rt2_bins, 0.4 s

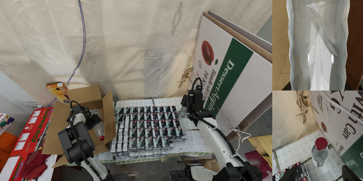R 379 -307 316, 74 -43 -52, -50 -87 1, 70. L 368 347 106, 37 -27 -89, 41 -81 42, 56. Camera -50 59 916, 66 -2 -75, -5 -100 -2

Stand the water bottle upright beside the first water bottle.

0 118 137 139 128 127 143 64 127 128 146 114 132 145 211
